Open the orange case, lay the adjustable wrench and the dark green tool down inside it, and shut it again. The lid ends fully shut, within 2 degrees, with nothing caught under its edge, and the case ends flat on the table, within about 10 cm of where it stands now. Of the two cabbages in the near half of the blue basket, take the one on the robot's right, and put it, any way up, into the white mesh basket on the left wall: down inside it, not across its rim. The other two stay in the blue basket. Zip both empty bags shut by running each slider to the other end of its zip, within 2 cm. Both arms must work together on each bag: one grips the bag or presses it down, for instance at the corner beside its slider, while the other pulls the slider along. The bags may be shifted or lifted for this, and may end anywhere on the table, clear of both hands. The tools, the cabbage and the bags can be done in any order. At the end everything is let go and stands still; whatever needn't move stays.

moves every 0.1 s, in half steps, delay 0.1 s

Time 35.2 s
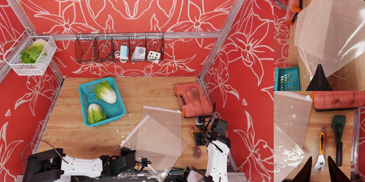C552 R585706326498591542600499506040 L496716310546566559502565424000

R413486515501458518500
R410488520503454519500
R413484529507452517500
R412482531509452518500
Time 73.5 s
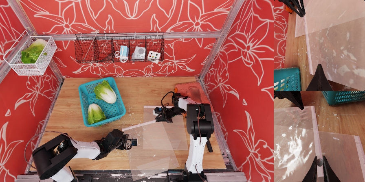C552 R531723362426566491489500599016 L484724337547567557503564423000

R529498525509502495490 L489518494497498506500
R527498524509504495490 L487518494495498505500
R524498526511504496490 L487518492495498507500
R524498526511506496490 L487518492495498507500
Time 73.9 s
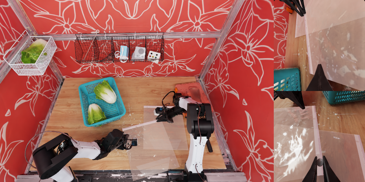C552 R532723361426566490488501599015 L484724337548567557503564423000

R524498526511506496490 L487518492495498507500
R522498526511506496490 L487518492495498507500
R520498525511504496490 L487518492495498507500
R518498525511504496490 L487518492495498507500
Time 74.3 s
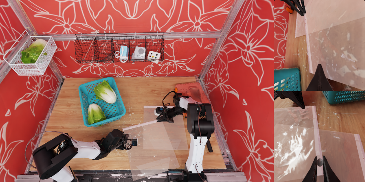C552 R533723361426566490488501599015 L484724337548567557503564423000

R518498525511504496490 L487518492495498507500
R516498525511504496490 L487518494495498507500
R514498524511504496490 L487518494495498507500
R514498524511504496490 L487518492495498507500
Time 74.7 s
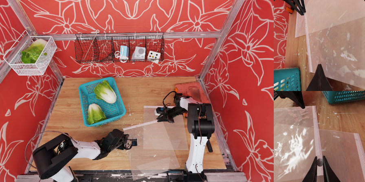C552 R533723362426566491488501599015 L484724337548567557503564423000

R512498524511504496490 L487518492495498505500
R512498524511504496490 L487518492495498505500
R512498524511504496490 L487518492495498507500
R512498524509504495490 L489518492495498507500
R512498524509504495490 L489518492495498507500
R512498524511504496490 L489516492495498505500
R510498524511504496490 L487518494495498505500
R510498524511504496490 L487516494495498505500
R511498522509504495490 L489518492495498505500
R511498522509504495490 L489518492495498505500
R511498522509504495490 L489516492495498505500
R510498524509504495520 L489516492495498505500
R510498524511504496520 L489518492495498507500
R511498522511502496517 L489518492495498505500
R504500511507500497500 L487516494495498505500
R499498508507498497500 L487518494495498505500
